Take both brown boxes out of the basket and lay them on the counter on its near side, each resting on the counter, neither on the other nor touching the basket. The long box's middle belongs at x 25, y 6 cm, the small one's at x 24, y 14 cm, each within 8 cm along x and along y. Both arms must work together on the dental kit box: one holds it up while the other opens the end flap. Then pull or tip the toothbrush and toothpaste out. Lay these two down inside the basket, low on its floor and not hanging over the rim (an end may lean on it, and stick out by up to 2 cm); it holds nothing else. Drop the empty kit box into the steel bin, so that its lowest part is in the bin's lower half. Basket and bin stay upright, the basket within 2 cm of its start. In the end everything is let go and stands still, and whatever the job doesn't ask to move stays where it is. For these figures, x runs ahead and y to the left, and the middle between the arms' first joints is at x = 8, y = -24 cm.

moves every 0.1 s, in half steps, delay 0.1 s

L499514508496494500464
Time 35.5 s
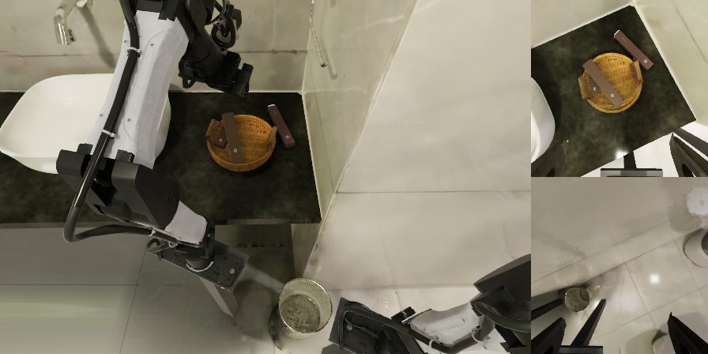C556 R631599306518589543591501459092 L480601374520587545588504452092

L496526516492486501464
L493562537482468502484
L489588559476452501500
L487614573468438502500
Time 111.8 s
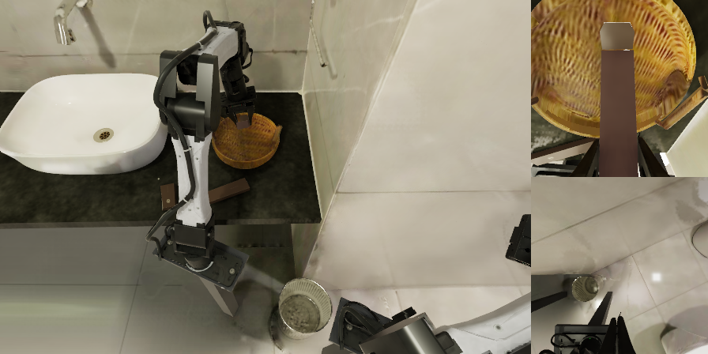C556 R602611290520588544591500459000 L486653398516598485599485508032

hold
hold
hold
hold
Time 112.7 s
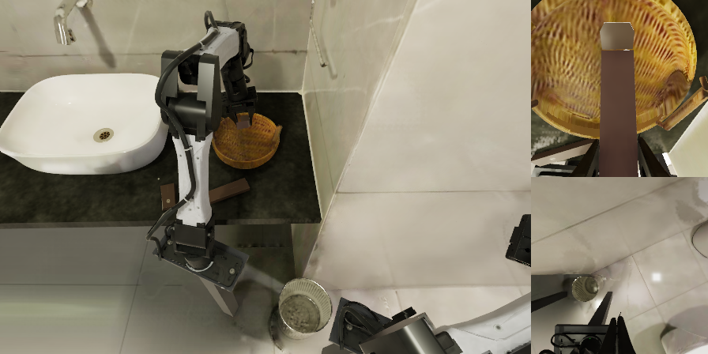C556 R602611290520588543591500459000 L487653398516598485599485507032

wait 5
L500500500500500500490
hold
hold
hold
hold
L500490500512500499490
L502478502523502497490
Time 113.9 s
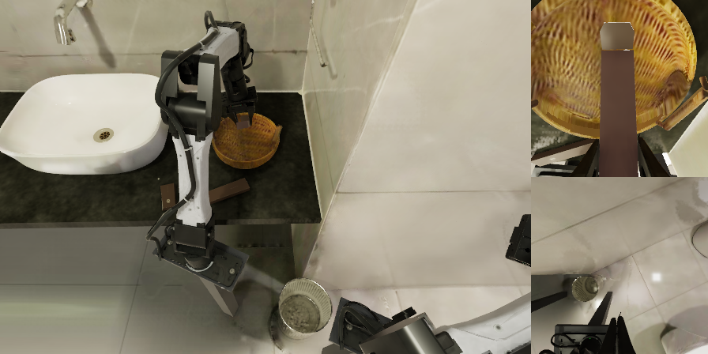C556 R602611290520588543591500459000 L487654399516598486599485507032

L502450498547506496490
L502418496567508492490
L503402494580512492490
L501408492581512494490
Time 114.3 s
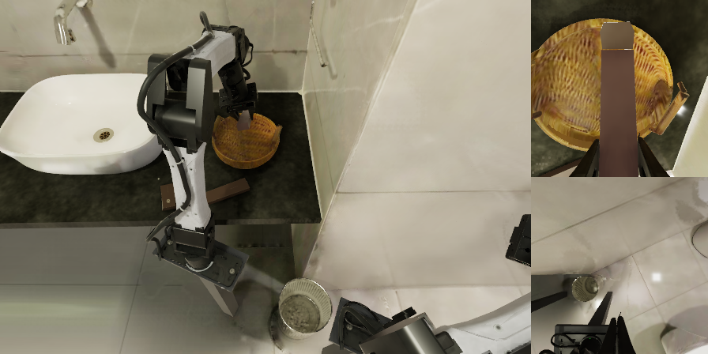C556 R602611290520588543591500459000 L488645402520596520598480497032

L499438488577512495490
L500458486573512497490
L498472484571510497490
L498478486573510497490
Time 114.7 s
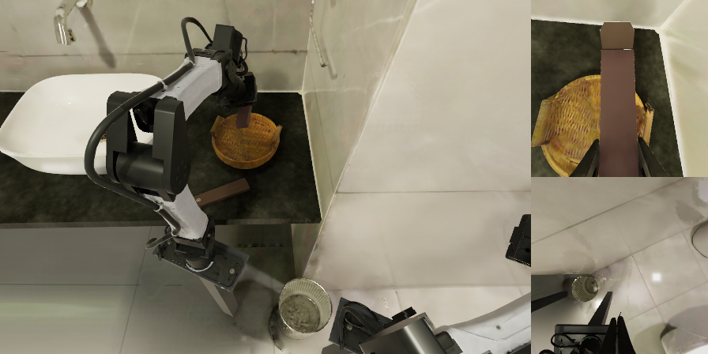C556 R602611290520588543591500459000 L489635404527574562596480481032

L498482486573510499490
L500486484571512499490
L500490484571512499490
L502492484571512499490
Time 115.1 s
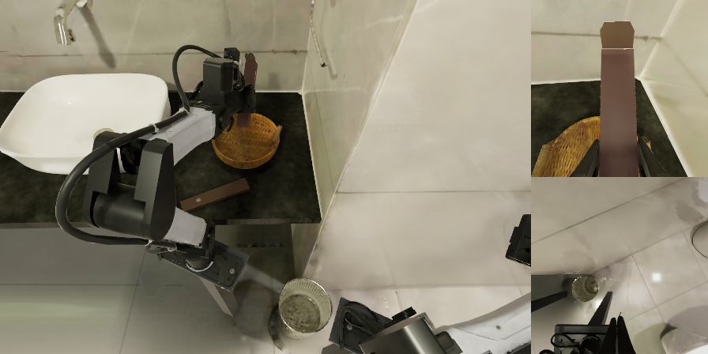C556 R602611290520588543591500459000 L490629406533534588594489468032

L502496482568512500490
L506504485564514500490
L506524487546512504490
L501534488532510504490
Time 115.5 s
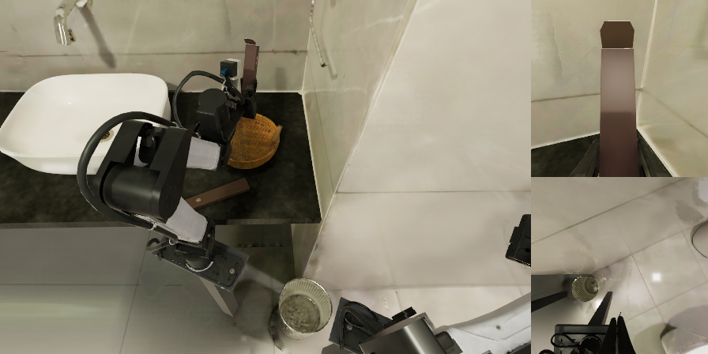C556 R602611290520588543591500459000 L492623407538489592592502462032

L499526488516508504490
L498522488503506504490
L498512486
L496506485
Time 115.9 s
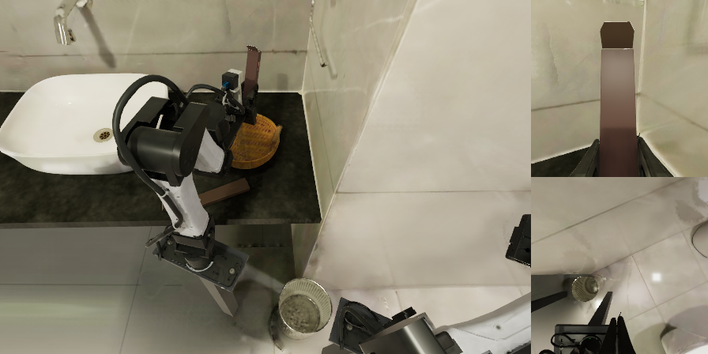C556 R602611290520588543591500459000 L492625407541484590591506459032

L494506485
L494508485
L495504489
L499500492
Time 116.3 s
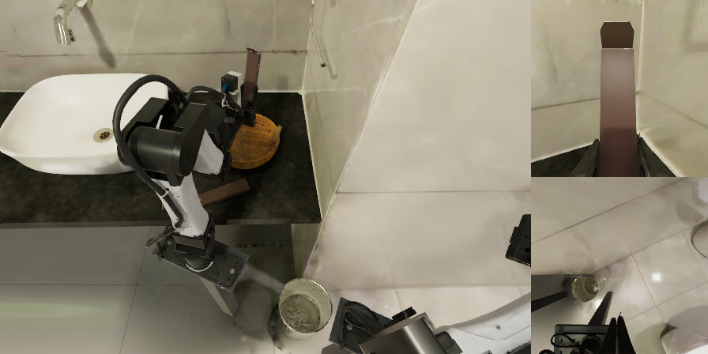C556 R602611290520588543591500459000 L492627406542484590591506459032

L499496496
L498496498
L498494498
L498494498
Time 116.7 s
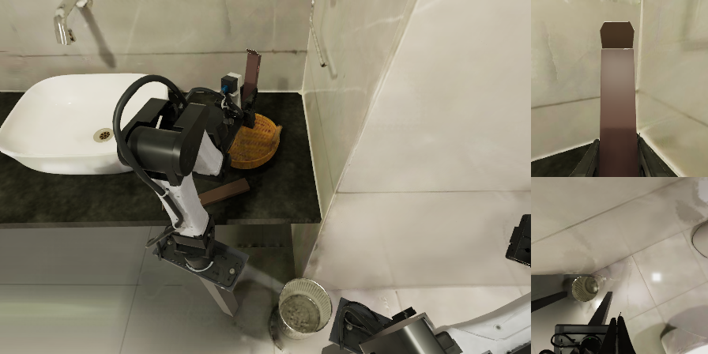C556 R602611290520588543591500459000 L492627405542484589591507458032

L500496498
L500494500
L500496500
L500496500
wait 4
L525366558
L550232615
L541212590523498495490
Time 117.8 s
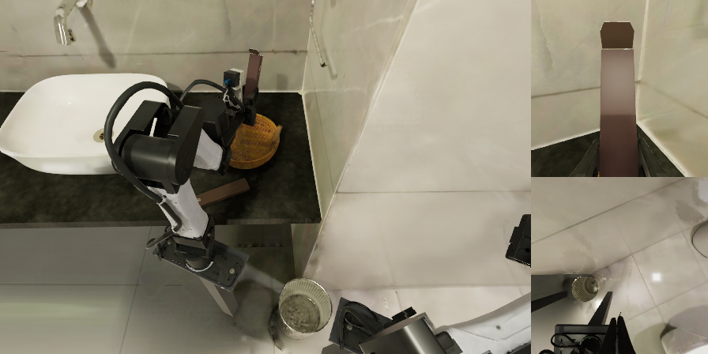C556 R602611290520588543591500459000 L494624412543496590590504458032

L520302533531498494490
L480604451
L456800404490498503490
L492648481477500505490
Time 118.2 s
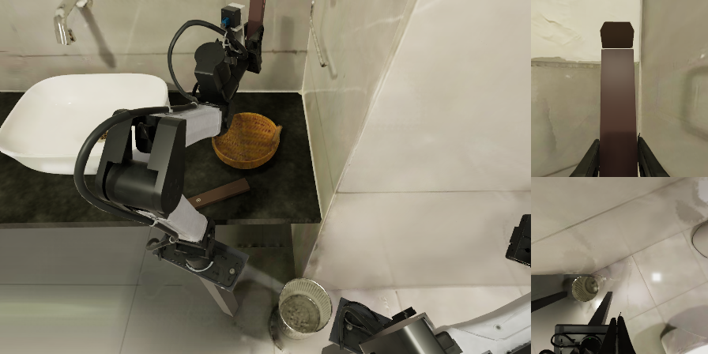C556 R602611290520588543591500459000 L494602408541468585591511460032

L535424591461500507490
L538270583508500497490
L520272531541500491490
L481574443512500498490
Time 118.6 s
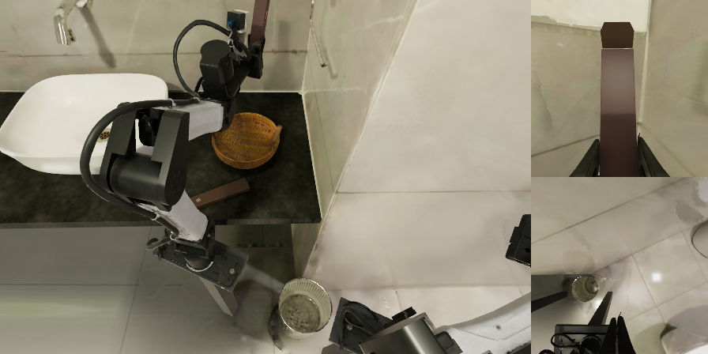C556 R602611290520588543591500459000 L497595419542485589591507459032

L458792400492500501490
L494652483475500505490
L537424593461500507490
L538270583508502497490
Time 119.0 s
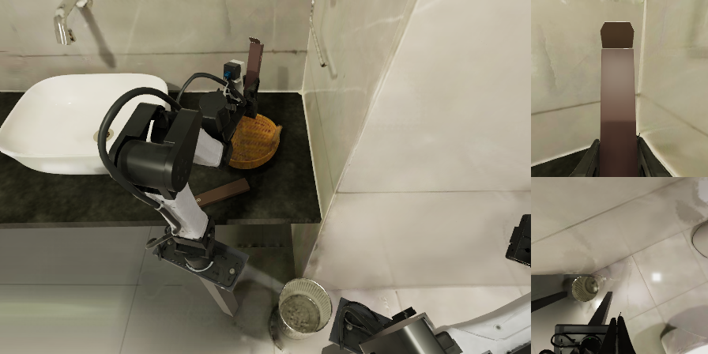C556 R602611290520588543591500459000 L495622415542502591591504458032

L520274531539500491490
L481574443510500497490
L458792400492500501490
L467784423475500505490
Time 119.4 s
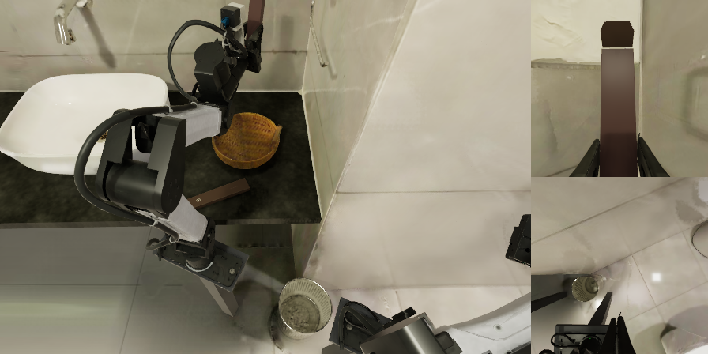C556 R602611290520588543591500459000 L494602408541467585591511460032

L485692478461500507490
L500546500486502500490
L502508502
L501512504
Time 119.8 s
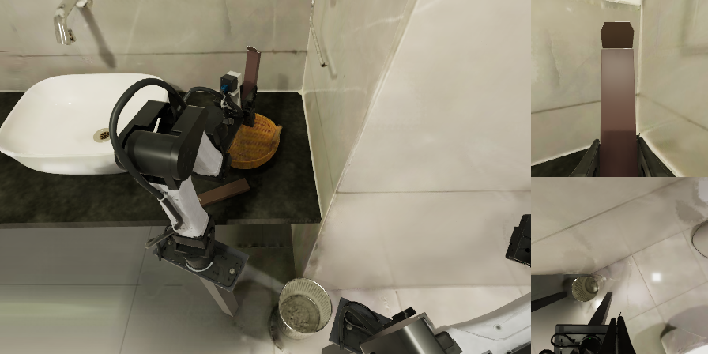C556 R602611290520588543591500459000 L491625405541483589591508460032

L501512504
L501512504
L500508502
L500504502
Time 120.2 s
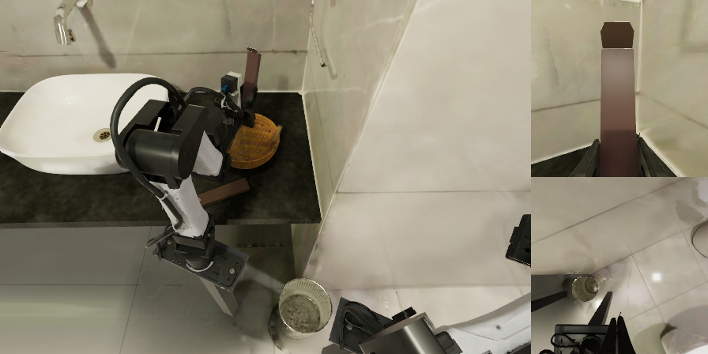C556 R602611290520588543591500459000 L492626405542484589591507459032

hold
hold
hold
hold
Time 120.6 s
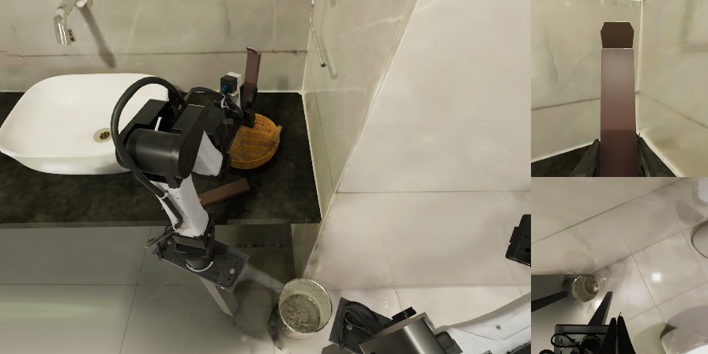C556 R602611290520588543591500459000 L492626405542484589591507459032

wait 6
L495508495493490511490
L491514491485480520490
L481508477481462536490
L472500466482450548490
L460504465479440558490
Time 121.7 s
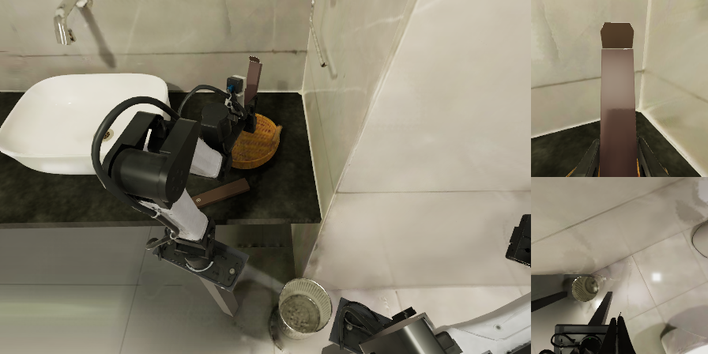C556 R602611290520588543591500459000 L491633403535505593593511465032

L447504469480432564490
L442494477480428566490
L438482478482426564490
L434478476484426565490
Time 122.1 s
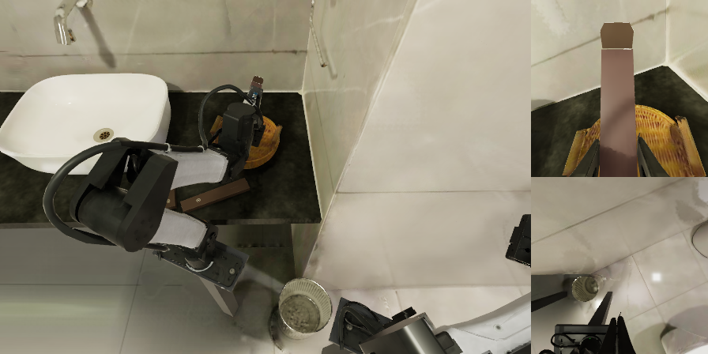C556 R602611290520588543591500459000 L488643396504535594590538481032

L437480474484426563490
L441488473482428560490
L449486472485428555490
L468490482487444541490
